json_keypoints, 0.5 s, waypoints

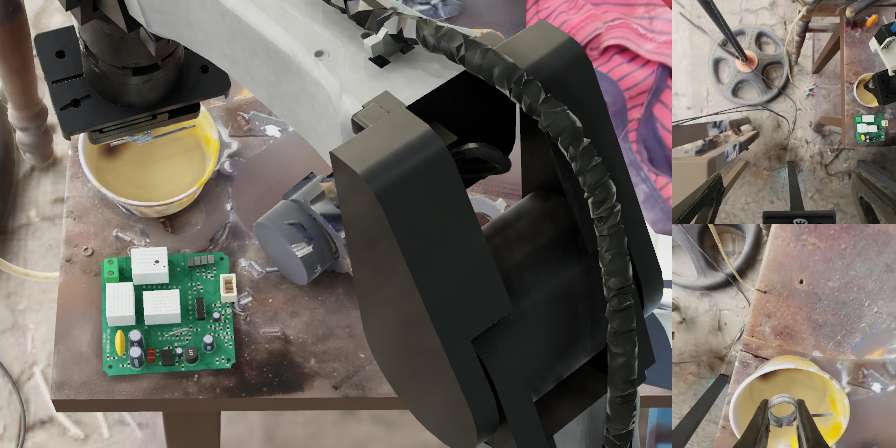R 399 42 48, 16 5 -99, 32 -95 0, 21. L 275 269 305, 46 -1 -89, 0 -100 1, 93. Camera 1 -12 712, 44 -10 -89, -4 -99 9
{"right": {"points": [379.4, 35.4, 165.9, 392.4, 61.3, 47.7, 405.5, 22.2, 47.7]}, "left": {"points": [220.6, 270.2, 412.0, 275.2, 212.8, 305.6, 275.8, 326.0, 305.0]}}

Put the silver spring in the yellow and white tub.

{"right": {"points": [378.3, 38.4, 140.3, 391.5, 59.6, 21.7, 403.0, 27.3, 22.1]}, "left": {"points": [220.6, 270.2, 412.1, 275.2, 212.8, 305.7, 275.8, 326.0, 305.1]}}
